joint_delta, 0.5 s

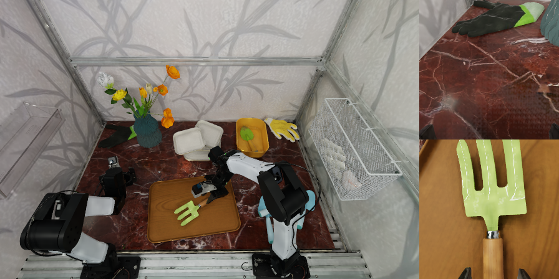R joints 35 109 73 -52 -34 -87, 243 -39 55, -28 49 -83, 87 50 0, 38. L joints -2 89 21 40 -22 -6, 364 358 67, 83 36 -44, 36 -93 -8, 92. Camera -123 -43 864, 65 -1 -76, -1 -100 0

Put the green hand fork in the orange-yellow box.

R520548467579505491501
